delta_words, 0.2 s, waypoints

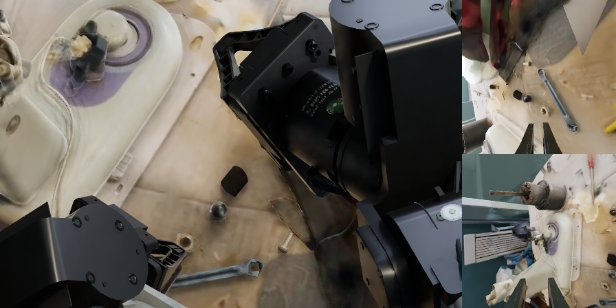R 8 626 311, -51 57 65, 51 81 -30, 24. L -44 757 216, 55 73 41, -34 64 -69, 11. Camera 808, 0 93 37, 100 0 0

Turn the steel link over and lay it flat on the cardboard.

R right 8 down 9 near 32 ccw 4 tipleft 8 close 1 L right 1 down 6 near 4 tipnear 9 ccw 6 tipright 1 open 1
